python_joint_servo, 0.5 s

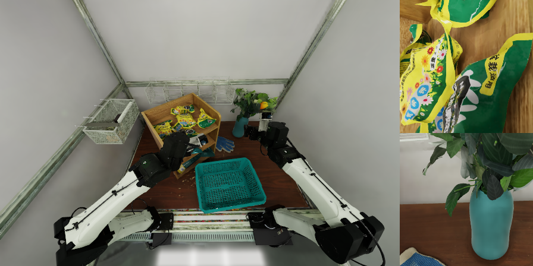R joints 13 70 64 -13 8 8, 405 -245 310, 94 5 -34, 2 -100 -9, 89. L joints -51 67 79 -40 -37 52, 299 127 364, 91 -12 -39, -41 -30 -86, 58. Camera -40 57 789, 65 0 -76, -1 -100 -1
right.servo_j([0.223, 1.223, 1.111, -0.233, 0.142, 0.144])
right.gripper.move(0.089)
left.servo_j([-0.892, 1.170, 1.371, -0.697, -0.642, 0.901])
left.gripper.move(0.058)

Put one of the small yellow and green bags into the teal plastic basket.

left.servo_j([-0.868, 1.182, 1.363, -0.659, -0.612, 0.920])
